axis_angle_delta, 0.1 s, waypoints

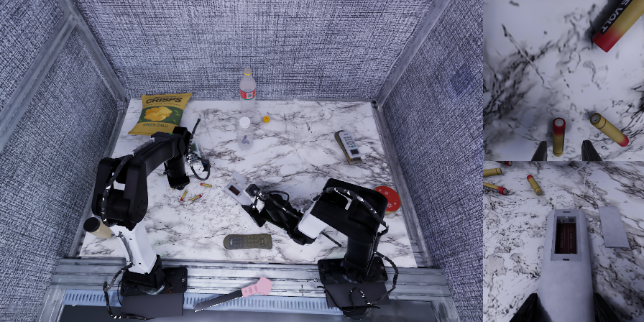R 244 -3 16, 59 63 -50, 73 -68 0, 44. L 321 251 33, -7 15 -99, -95 -33 2, 26. Camera -100 20 882, 51 0 -86, -5 -100 -3

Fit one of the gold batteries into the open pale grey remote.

right position: -0.1 0.1 0.0; rotation: 0.96 -0.26 -0.10 0.4; gripper: 2.0
left position: 0.6 0.1 -0.4; rotation: -0.05 -0.52 -0.85 2.1; gripper: 2.5
